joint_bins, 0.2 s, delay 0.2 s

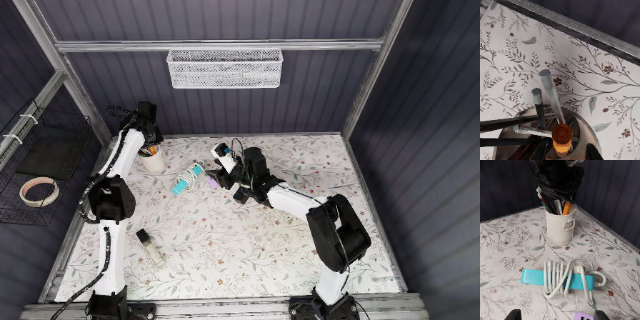R joints 31 102 64 20 -27 -9, 406 26 214, 50 82 -28, 85 -52 0, 51. L joints -5 142 142 -59 -17 -26, 596 298 145, 51 25 -82, 42 -91 -1, 29. Camera -114 -52 904, 62 -1 -78, -3 -100 0

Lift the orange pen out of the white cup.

128 128 128 128 128 128 135 128 130 127 131 128 128 75
